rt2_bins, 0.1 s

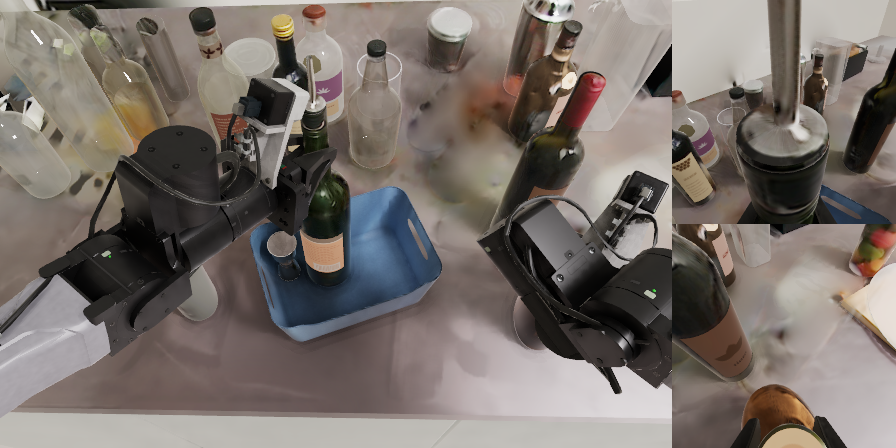R 264 -263 198, 65 -47 -59, -57 -82 2, 34. L 349 42 286, 75 -62 -23, -64 -77 0, 28. Camera 3 0 701, 52 4 -85, 1 -100 -4

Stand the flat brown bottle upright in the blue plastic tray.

0 127 129 133 130 131 131 255 128 128 126 128 128 127 255
